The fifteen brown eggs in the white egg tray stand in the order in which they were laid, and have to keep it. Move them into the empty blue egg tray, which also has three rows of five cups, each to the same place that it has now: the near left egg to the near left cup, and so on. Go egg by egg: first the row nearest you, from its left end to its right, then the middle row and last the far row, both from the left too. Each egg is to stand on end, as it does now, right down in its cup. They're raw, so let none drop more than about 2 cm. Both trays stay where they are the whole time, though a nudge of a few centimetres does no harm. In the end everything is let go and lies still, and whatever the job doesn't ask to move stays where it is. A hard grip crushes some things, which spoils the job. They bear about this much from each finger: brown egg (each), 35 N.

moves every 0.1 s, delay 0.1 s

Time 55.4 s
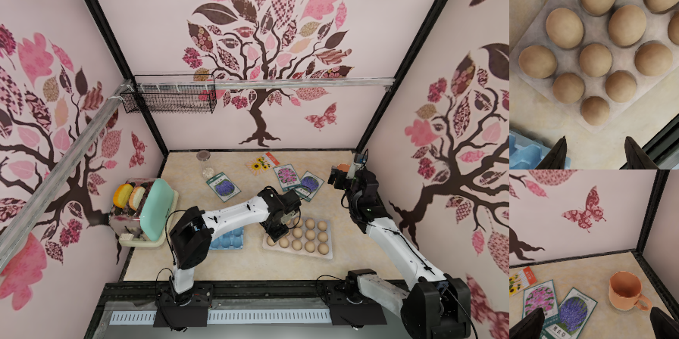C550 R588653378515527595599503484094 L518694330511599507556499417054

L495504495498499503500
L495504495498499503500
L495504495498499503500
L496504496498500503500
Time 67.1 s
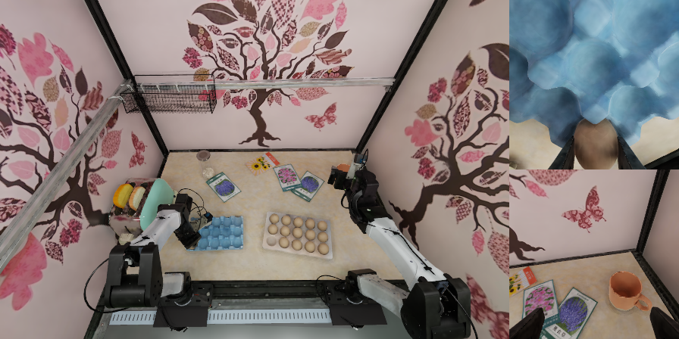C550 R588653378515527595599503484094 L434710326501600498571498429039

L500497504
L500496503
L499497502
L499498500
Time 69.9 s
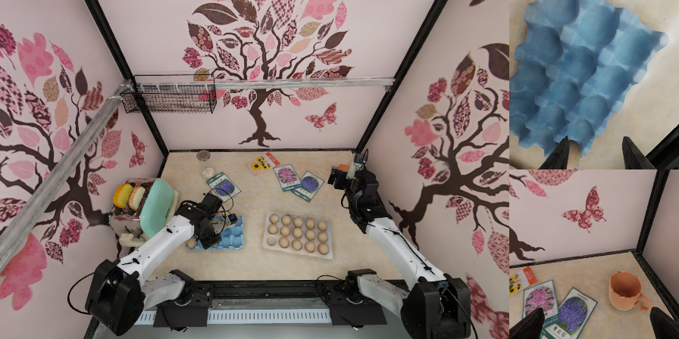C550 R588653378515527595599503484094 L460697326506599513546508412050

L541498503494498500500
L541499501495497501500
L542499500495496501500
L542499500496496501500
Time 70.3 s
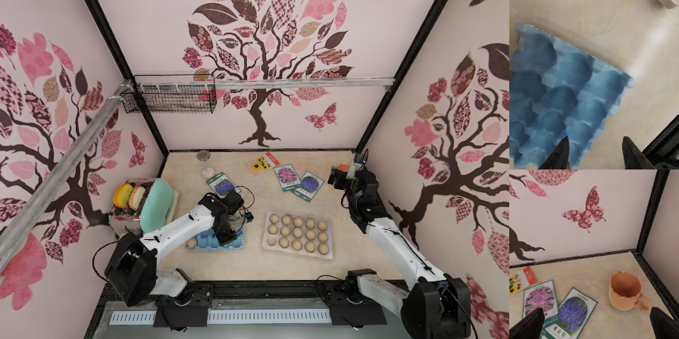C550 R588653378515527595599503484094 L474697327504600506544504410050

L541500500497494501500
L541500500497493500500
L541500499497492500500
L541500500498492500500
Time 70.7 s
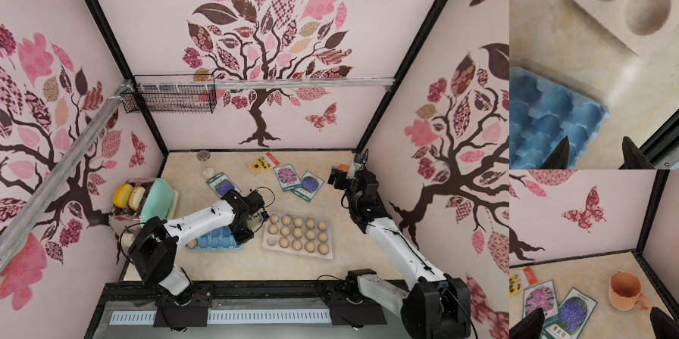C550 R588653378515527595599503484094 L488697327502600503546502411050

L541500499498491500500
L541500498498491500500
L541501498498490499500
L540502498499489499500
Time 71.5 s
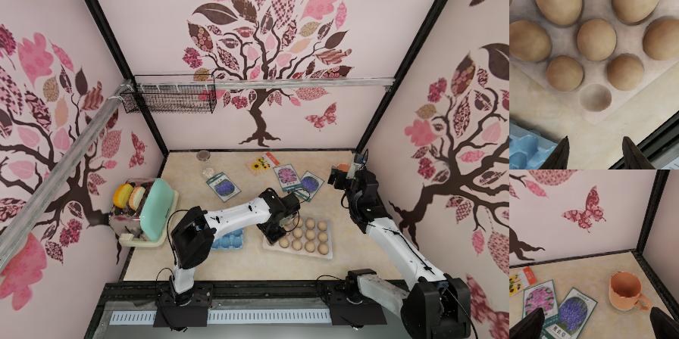C550 R588653378515527595599503484094 L516696327504600503557500418050

L520503498500500499500
L523503499500502498500
L519504498
L514507498
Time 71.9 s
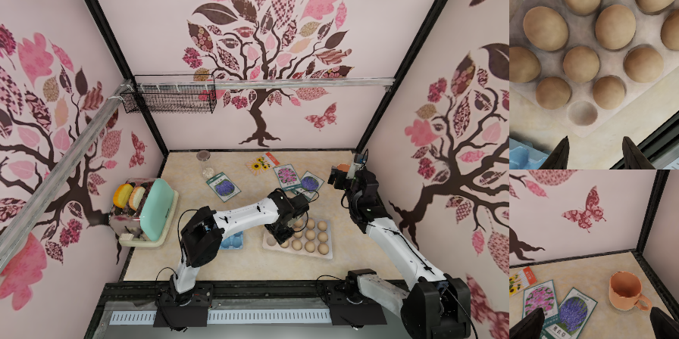C550 R588653378515527595599503484094 L523696327506600504558499418050

L511509499
L511509499499501500500
L511509499
L511509499499502500500
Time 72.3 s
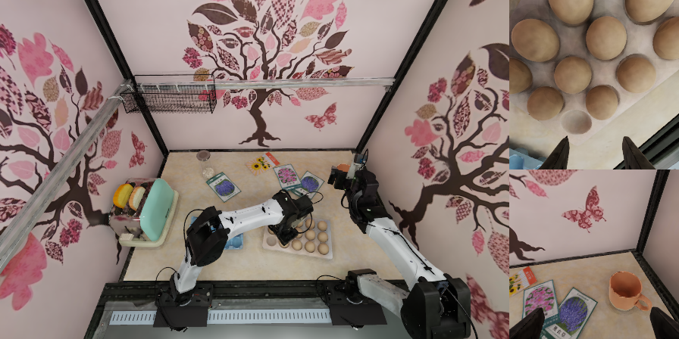C550 R588653378515527595599503484094 L526698327506600503557499418050

L511508499
L511509500
L508508499
L506506499
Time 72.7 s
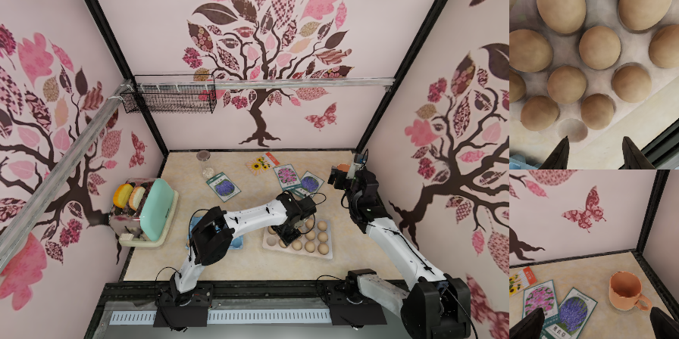C550 R588653378515527595599503484094 L529700327506600503556499417050

L504504499
L504503499
L504503499
L504504499
L503503499
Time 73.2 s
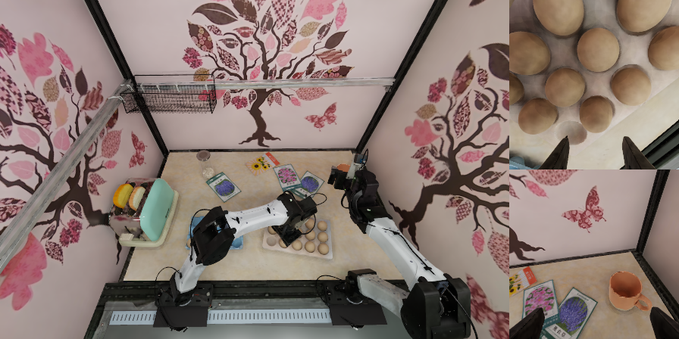C550 R588653378515527595599503484094 L529700327506600503556499417050

L502503499
L502501500
hold
hold
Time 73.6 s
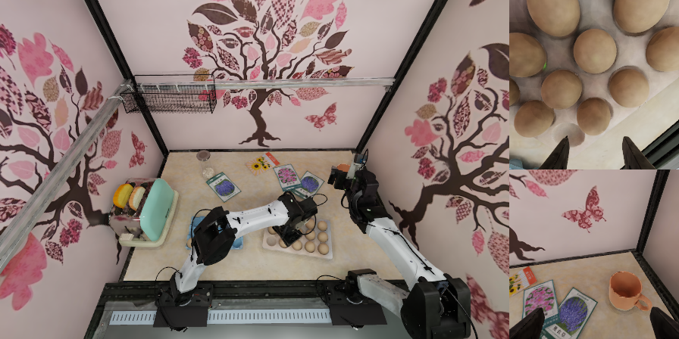C550 R588653378515527595599503484094 L530701327506600502556499417050

hold
hold
hold
L500507501499500502500
L500513501499500503500
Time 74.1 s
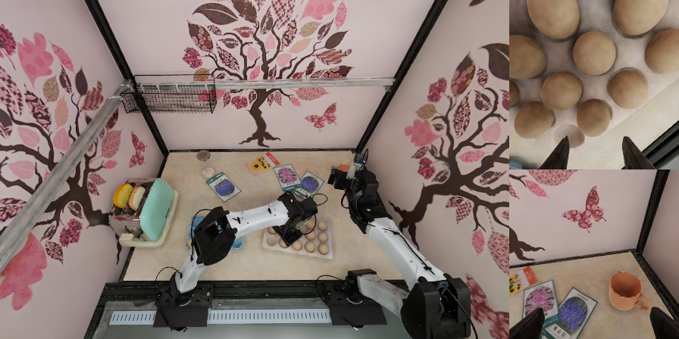C550 R588653378515527595599503484094 L530701327506600503556499417050

L500514501499500504500
L500511501499500503500
L501507502
L501505502500500501500
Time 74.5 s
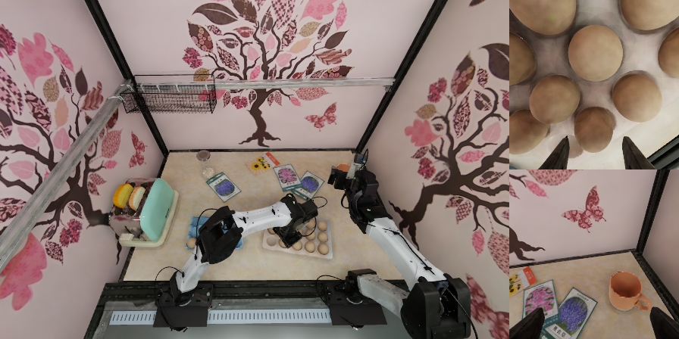C550 R588653378515527595599503484094 L530706327502600500556499417050

L501506502500500502500
L500507502
L500505502
L499502501499500501500
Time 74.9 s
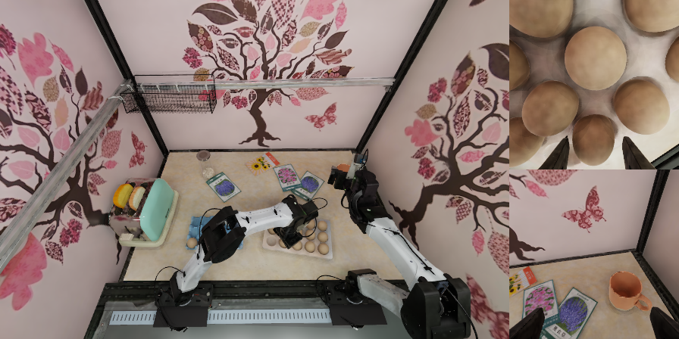C550 R588653378515527595599503484094 L530709327500600500556499417050

L500501501
hold
hold
L499499501
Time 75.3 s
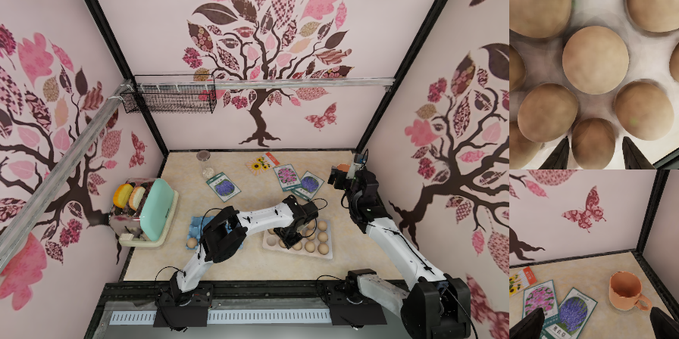C550 R588653378515527595599503484094 L531709327500600499556499417050

L499499501
L499499501
hold
hold
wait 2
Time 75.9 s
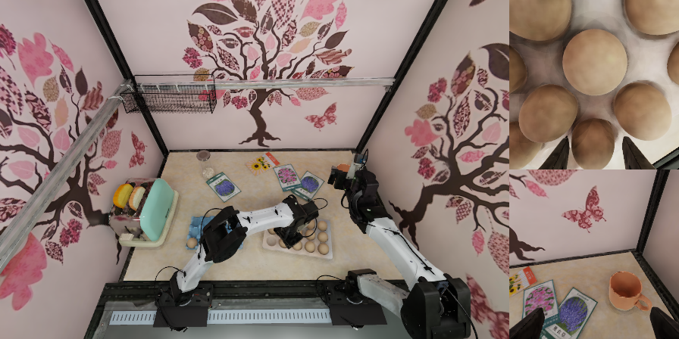C550 R588653378515527595599503484094 L531709327500600499556499417050

hold
L498500500500500501495
L499500501500500501495
L499500501500500501492
L500500501500500500492
L499501500500500500492
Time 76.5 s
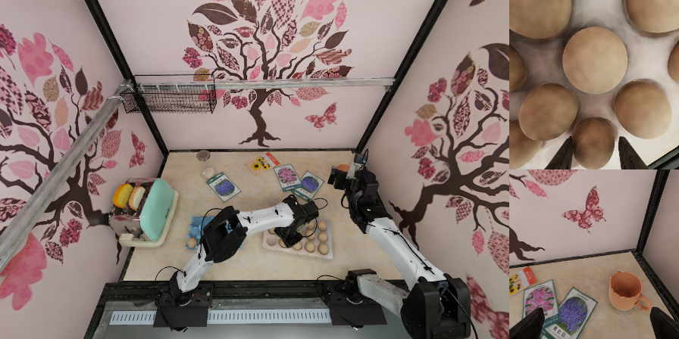C550 R588653378515527595599503484094 L531709327500600499556499417041

L499501500500500500495
hold
L499500500
L499495500501500499500
L499489500502500498506
L499477500503500495500
L499464500504500492500
L498451499506500489500
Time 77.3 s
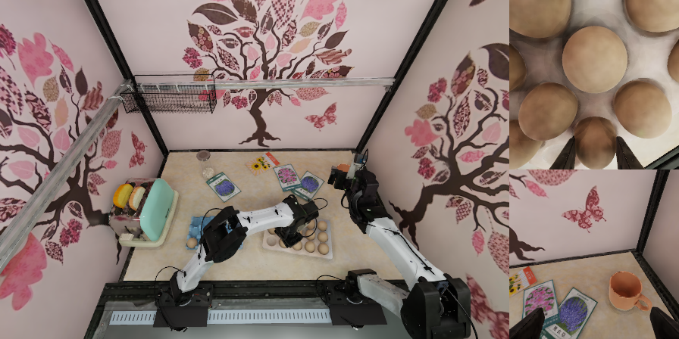C550 R588653378515527595599503484094 L530708327500600499556499417038

L499441500507500486500
L490444500507500487500
L481452500506500490500
L469467499504502494500
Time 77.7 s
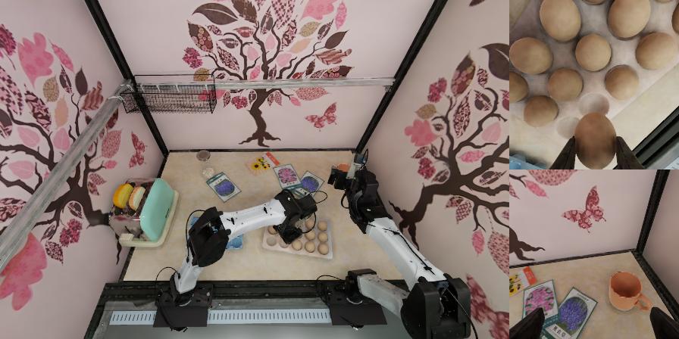C550 R588653378515527595599503484094 L529694326511599505555498417038

L462477502504504497500
L458486503503506498500
L459489503504507498500
L460490503504507498500
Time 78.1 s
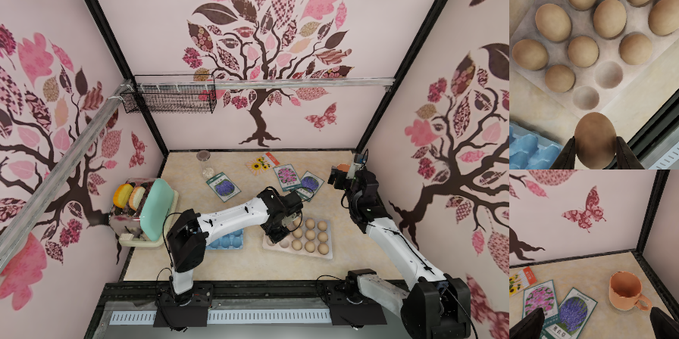C550 R588653378515527595599503484094 L516690326510599505553499415038

L462491503504507498500
L463491504505507497500
L462492504505507497500
L461493503506506496500
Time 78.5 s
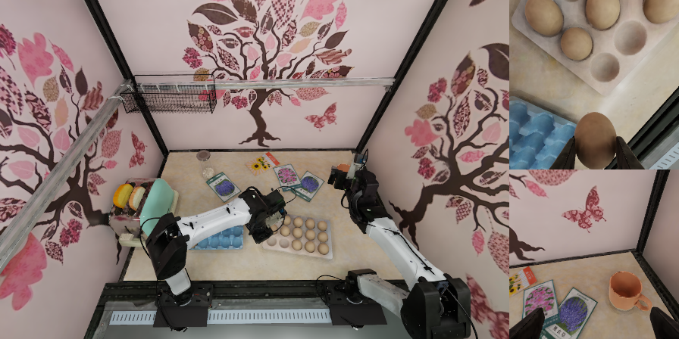C550 R588653378515527595599503484094 L502690326509600505549500413038

L462493504506506496500
L462494504507505496500
L463495504507504496500
L462496503508503496500
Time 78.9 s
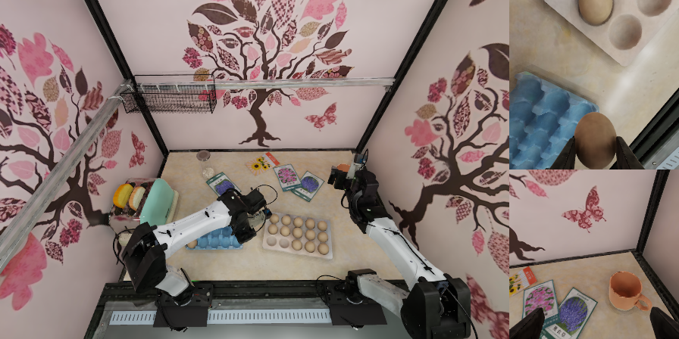C550 R588653378515527595599503484094 L488690326509599507547502412038

L461496503509503496500
L461496504510502496500
L462497504510501496500
L462498504511499496500
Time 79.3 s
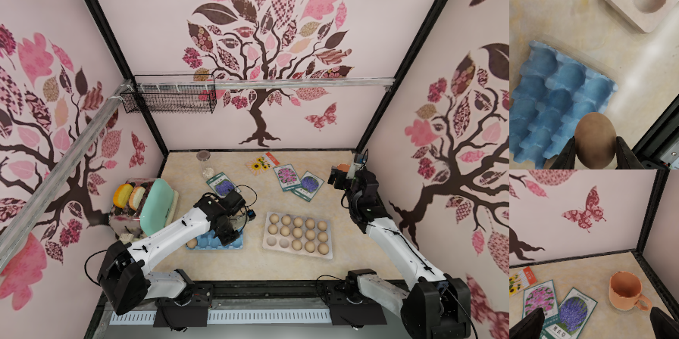C550 R588653378515527595599503484094 L474690325512599512547505412038

L462498504512499497500
L462498504512496498500
L463498505511494499500
L475498506509496499500
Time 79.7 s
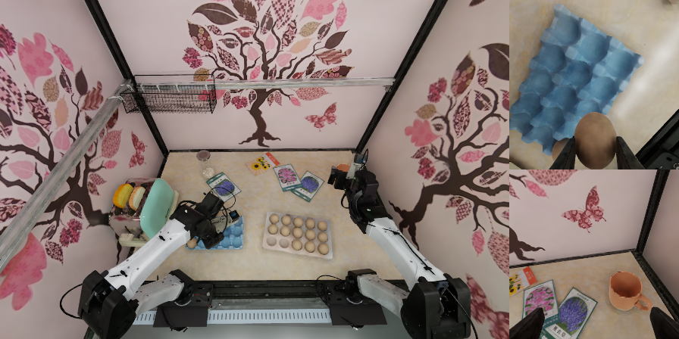C550 R588653378515527595599503484094 L461690325513597521553511416037

L478499505506493499500
L480500505505492499500
L479501504504490499500
L484500503504492499500
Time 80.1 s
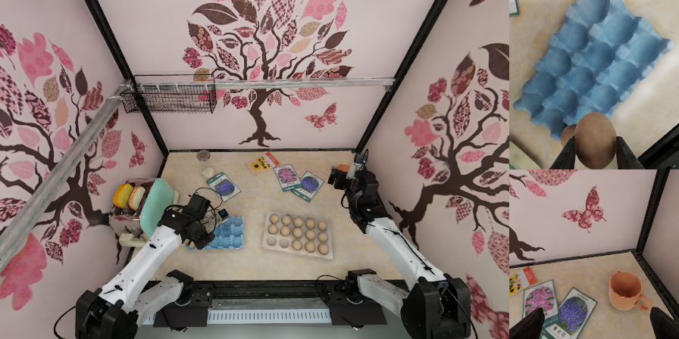C550 R588653378515527595599503484094 L453691326510596525561514422037

L489503502503494500500
L491505502501495500500
L492507502501496500500
L492506504501496500500
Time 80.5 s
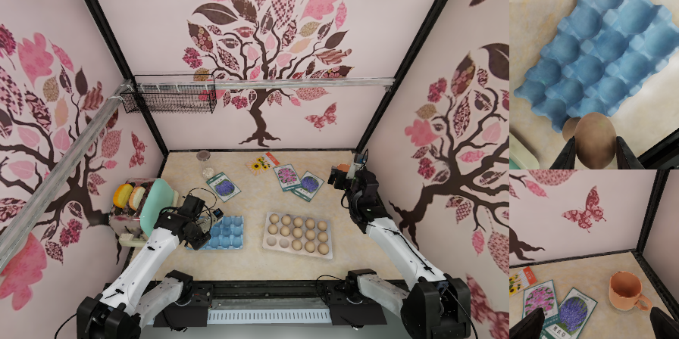C550 R588653378515527595599503484094 L449692326508597525566514426037

L493506504501496500500
L494506505501496500500
L494506505501496500500
L496504505502498500500
